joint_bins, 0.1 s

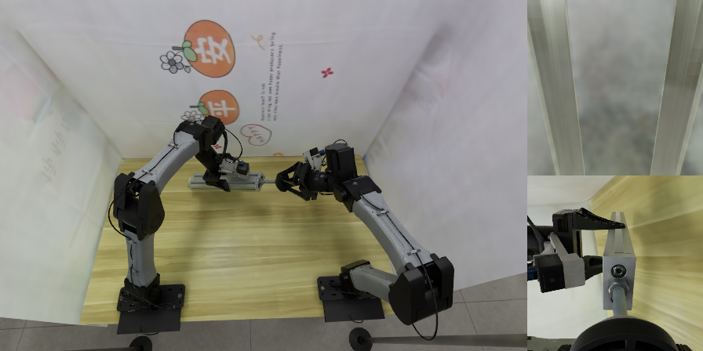R joints 16 67 53 -29 -44 55, 270 -113 232, 32 81 -49, -14 -47 -87, 59. L joints -27 119 107 -76 27 83, 332 59 138, -17 -42 -89, -94 35 2, 60. Camera -131 -25 949, 51 -3 -86, -5 -100 1

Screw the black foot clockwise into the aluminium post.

128 128 128 127 128 161 50 128 128 128 128 128 128 53
